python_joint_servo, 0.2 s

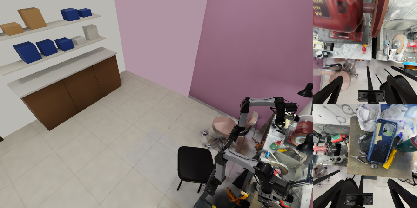R joints -12 76 99 -85 -5 -12, 271 -350 321, 47 0 -88, 1 -100 1, 92. L joints 12 76 99 -84 6 12, 275 356 323, 48 1 -88, -1 -100 -2, 92. Camera -104 -964 1348, -44 58 -68, 80 60 0
right.servo_j([-0.212, 1.320, 1.720, -1.479, -0.086, -0.203])
right.gripper.move(0.092)
left.servo_j([0.215, 1.332, 1.733, -1.470, 0.103, 0.206])
left.gripper.move(0.092)

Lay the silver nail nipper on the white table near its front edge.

right.servo_j([-0.171, 1.310, 1.700, -1.462, -0.063, -0.128])
left.servo_j([0.169, 1.290, 1.681, -1.443, 0.075, 0.193])
